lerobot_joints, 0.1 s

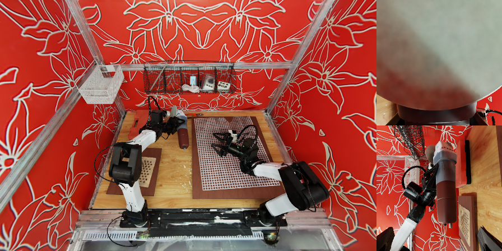R joints 20 86 29 55 -38 90, 333 -72 194, 53 85 -3, -3 -1 -100, 92. L joints -10 106 72 1 39 -53, 474 112 166, 53 -74 -42, 4 -48 88, 58. Camera -136 63 872, 65 1 -76, 0 -100 -1
{"right_j1.pos": 20.5, "right_j2.pos": 86.4, "right_j3.pos": 29.1, "right_j4.pos": 55.5, "right_j5.pos": -38.2, "right_j6.pos": 90.4, "right_grip.pos": 96, "left_j1.pos": -10.4, "left_j2.pos": 105.8, "left_j3.pos": 71.5, "left_j4.pos": 1.2, "left_j5.pos": 39.0, "left_j6.pos": -53.2, "left_grip.pos": 60}

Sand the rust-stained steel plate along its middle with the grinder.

{"right_j1.pos": 20.5, "right_j2.pos": 86.4, "right_j3.pos": 29.1, "right_j4.pos": 55.5, "right_j5.pos": -38.2, "right_j6.pos": 90.4, "right_grip.pos": 96, "left_j1.pos": -15.0, "left_j2.pos": 105.1, "left_j3.pos": 64.5, "left_j4.pos": 26.7, "left_j5.pos": 43.2, "left_j6.pos": -70.5, "left_grip.pos": 18}
